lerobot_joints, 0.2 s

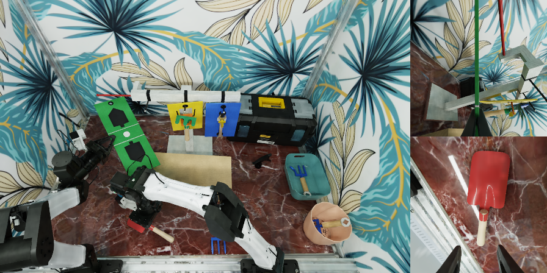R joints 68 129 118 -78 -8 1, 142 116 105, -14 7 -99, 91 -38 -16, 44. L joints 11 82 30 55 40 -72, 399 267 241, 87 -49 3, -19 -29 94, 4. Camera -108 -64 896, 62 -2 -78, 0 -100 2
{"right_j1.pos": 68.5, "right_j2.pos": 128.6, "right_j3.pos": 117.6, "right_j4.pos": -77.6, "right_j5.pos": -7.7, "right_j6.pos": 1.1, "right_grip.pos": 46, "left_j1.pos": 11.0, "left_j2.pos": 81.6, "left_j3.pos": 29.8, "left_j4.pos": 55.2, "left_j5.pos": 40.0, "left_j6.pos": -71.6, "left_grip.pos": 4}

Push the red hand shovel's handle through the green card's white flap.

{"right_j1.pos": 72.1, "right_j2.pos": 135.4, "right_j3.pos": 125.5, "right_j4.pos": -82.2, "right_j5.pos": 0.5, "right_j6.pos": 12.3, "right_grip.pos": 47, "left_j1.pos": 11.0, "left_j2.pos": 82.0, "left_j3.pos": 29.1, "left_j4.pos": 55.5, "left_j5.pos": 40.5, "left_j6.pos": -72.6, "left_grip.pos": 0}
